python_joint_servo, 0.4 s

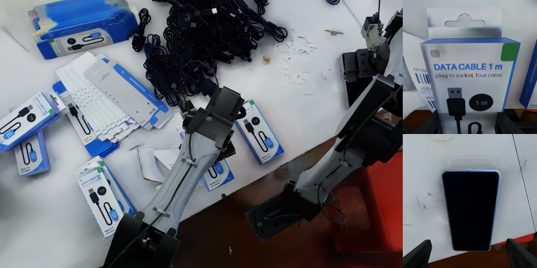R joints -60 114 86 -64 0 -34, 183 -526 65, -1 2 -100, -44 -90 -2, 92. L joints -57 112 89 -69 0 -54, 198 -89 88, -3 3 -100, -5 -100 -3, 59. Camera 75 -6 1078, 17 -10 -98, -49 -87 0
right.servo_j([-1.048, 1.985, 1.506, -1.115, -0.006, -0.599])
right.gripper.move(0.092)
left.servo_j([-0.986, 1.953, 1.555, -1.209, 0.003, -0.937])
left.gripper.move(0.059)

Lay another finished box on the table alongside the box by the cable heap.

left.servo_j([-1.062, 2.120, 1.686, -1.148, 0.008, -1.068])
left.gripper.move(0.057)
